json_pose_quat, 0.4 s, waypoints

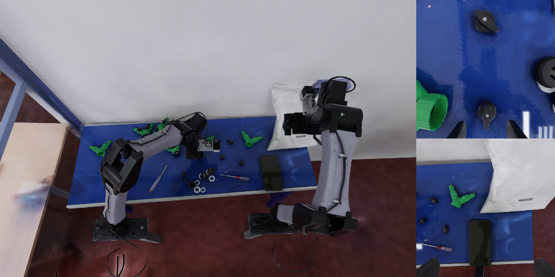R 277 -357 305, 46 0 -89, -2 -100 -1, 92. L 298 -15 40, -1 -30 -95, -100 6 -1, 40. Camera -100 -39 951, 46 -1 -89, -3 -100 0
{"right": {"position": [0.277, -0.357, 0.305], "rotation": [0.002, -0.972, 0.010, -0.236], "gripper": 0.092}, "left": {"position": [0.298, -0.015, 0.040], "rotation": [0.110, 0.676, -0.721, 0.108], "gripper": 0.040}}

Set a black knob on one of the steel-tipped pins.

{"left": {"position": [0.296, -0.015, 0.017], "rotation": [0.118, 0.662, -0.734, 0.099], "gripper": 0.039}}
